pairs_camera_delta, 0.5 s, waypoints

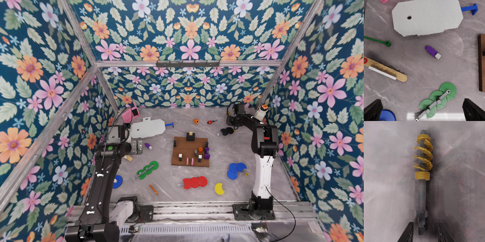R 363 10 1116, -4 10 99, 98 17 2, 28. L -259 131 764, -1 8 100, 100 -1 1, 94. Camera 883, 0 -64 -77

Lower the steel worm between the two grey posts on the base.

R: position x=-1 y=+0 z=+0 grip=-28 | L: position x=+0 y=+0 z=+0 rotation rx=+0.0 ry=+0.0 rz=+0.1 grip=+1
